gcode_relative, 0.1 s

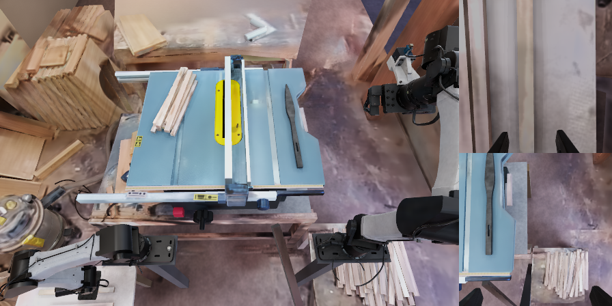R 278 -356 308, 48 -1 -88, 0 -100 1, 95. L -56 625 -398, 1 37 -93, 100 2 2, 42. Camera -180 39 834, 53 1 -85, -1 -100 -1

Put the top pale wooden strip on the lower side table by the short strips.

T2 G91 G1 X-0.3 Y-0.8 Z6.8 A0.3 B0.0 C0.0 S82.9
